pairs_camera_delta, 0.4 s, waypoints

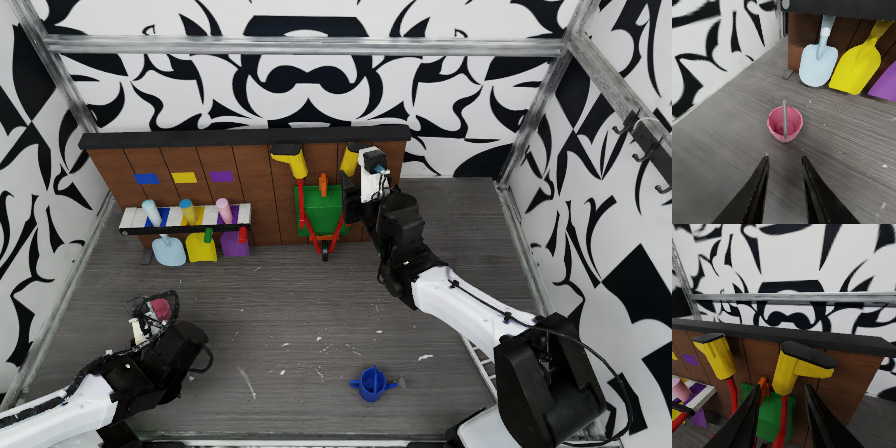R 37 -96 778, -33 -75 58, 94 -24 22, 47. L -363 216 828, -42 -27 86, 88 -36 32, 36. Camera 870, 2 -63 -78

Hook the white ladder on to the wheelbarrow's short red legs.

R: position x=+46 y=+45 z=+23 rotation rx=-14.4 ry=+4.5 rz=-3.1 grip=+4 | L: position x=+0 y=+0 z=+0 grip=-1
